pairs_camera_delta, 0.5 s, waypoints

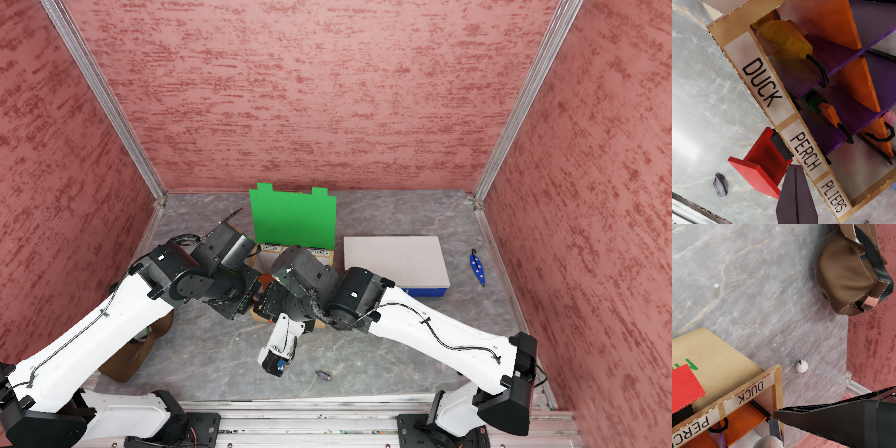R -131 172 652, -68 30 67, -71 -50 -50, 44. L -173 152 714, 26 34 90, 51 -84 17, 21. Camera 892, 1 -63 -77

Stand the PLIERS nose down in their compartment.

R: position x=+2 y=+0 z=+0 rotation rx=-0.6 ry=+0.3 rz=+0.2 grip=-44 | L: position x=+0 y=+1 z=+2 rotation rx=-0.1 ry=+0.0 rz=+0.1 grip=-21
